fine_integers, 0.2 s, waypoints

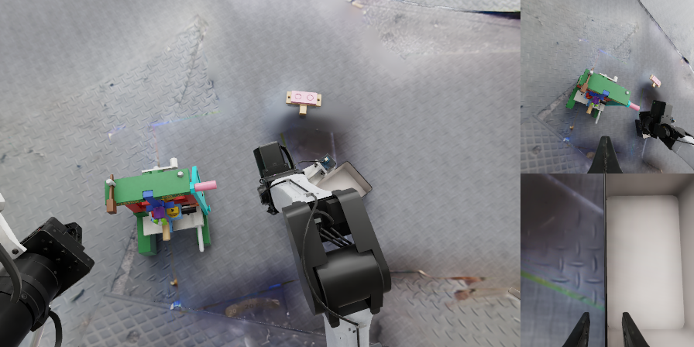R 392 -242 45, 17 -45 -88, -94 -34 -1, 32. L 323 138 428, 66 -16 -73, 22 -89 39, 0. Camera 165 -64 875, 34 -10 -93, -29 -96 0
39202,-24177,4532,22877,-16096,5942,3168,32313,13757,42760,26278,5014,9611,0

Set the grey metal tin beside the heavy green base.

39232,-24177,4518,22904,-16059,5963,0,32314,13758,42769,26278,5014,9611,0
